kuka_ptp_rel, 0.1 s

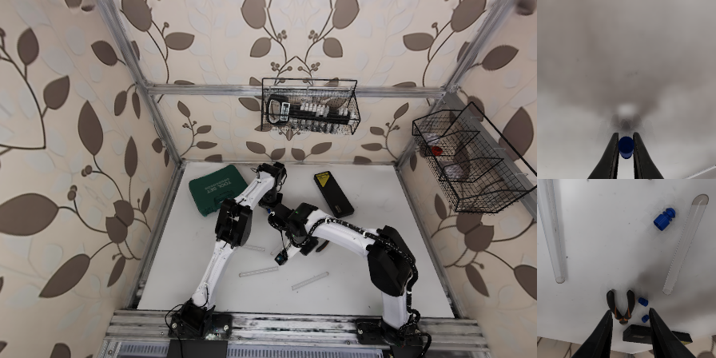R joints 50 116 91 -68 12 -81, 259 -39 86, 14 -16 -98, 74 67 0, 36. L joints -26 151 139 -79 1 -15, 450 88 23, -1 0 -100, -19 -98 0, 14. Camera -98 69 918, 63 3 -78, 2 -100 -1

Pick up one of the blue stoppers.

R: PTP_REL {A1 0.13, A2 -1.50, A3 -2.30, A4 0.86, A5 -0.03, A6 -0.03}
R: GRIP(35.8)
L: PTP_REL {A1 0.00, A2 0.07, A3 0.08, A4 0.05, A5 -0.03, A6 -10.24}
L: GRIP(0.0)
